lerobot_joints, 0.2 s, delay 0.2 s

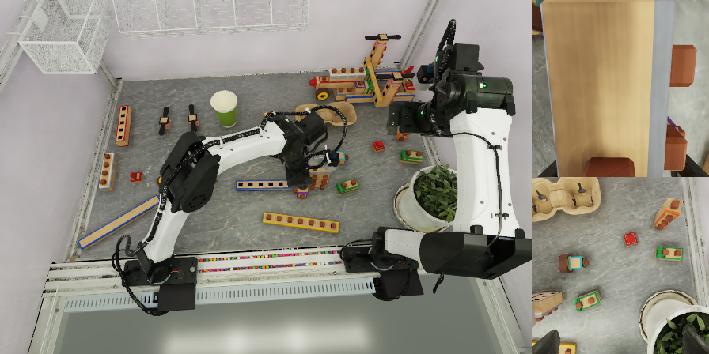R joints -9 68 86 -80 0 -2, 249 -346 283, 44 -7 -89, -13 -99 1, 92. L joints -56 125 103 -54 9 35, 242 -111 70, -1 -27 -96, -100 4 0, 66. Camera -163 7 844, 47 -1 -88, -6 -100 -2
{"right_j1.pos": -9.5, "right_j2.pos": 68.5, "right_j3.pos": 85.5, "right_j4.pos": -79.9, "right_j5.pos": 0.1, "right_j6.pos": -1.9, "right_grip.pos": 100, "left_j1.pos": -56.3, "left_j2.pos": 125.1, "left_j3.pos": 103.2, "left_j4.pos": -54.2, "left_j5.pos": 8.8, "left_j6.pos": 34.8, "left_grip.pos": 72}

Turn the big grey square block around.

{"right_j1.pos": -9.5, "right_j2.pos": 68.5, "right_j3.pos": 85.5, "right_j4.pos": -79.9, "right_j5.pos": 0.1, "right_j6.pos": -1.9, "right_grip.pos": 100, "left_j1.pos": -56.3, "left_j2.pos": 125.2, "left_j3.pos": 102.7, "left_j4.pos": -54.2, "left_j5.pos": 8.9, "left_j6.pos": 34.7, "left_grip.pos": 73}
